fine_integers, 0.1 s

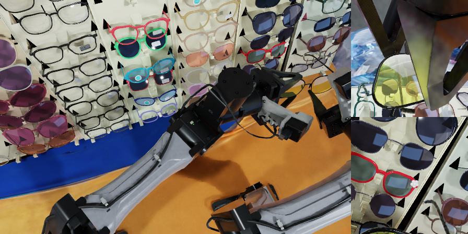R 185 -389 346, 94 -8 -33, 9 -88 46, 61. L 206 -321 342, 6 -99 -11, -43 7 -90, 45. Camera 47 -21 801, 34 -10 -94, -28 -96 0
18454,-38853,34550,22698,4920,15696,6101,20596,-32111,34239,5350,-21045,19078,4514

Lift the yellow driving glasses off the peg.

18456,-38851,34551,22699,4919,15698,7768,20596,-32111,34239,5350,-21045,19079,3862
